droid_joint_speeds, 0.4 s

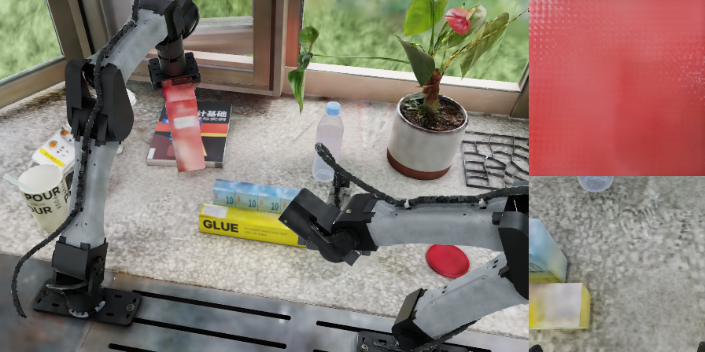R joints 69 65 35 -38 46 59, 192 -145 106, 76 -1 -65, 0 -100 2, 92. L joints -9 125 132 -79 -8 -34, 481 261 191, 32 10 -94, 43 -90 6, 68. Camera -448 -105 833, 72 12 -68, 18 -98 2

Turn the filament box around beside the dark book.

[0.00, 0.00, 0.00, 0.00, 0.00, 0.00, 0.00, -0.11, -0.44, -0.49, -0.22, -0.39, -1.05, 0.49]
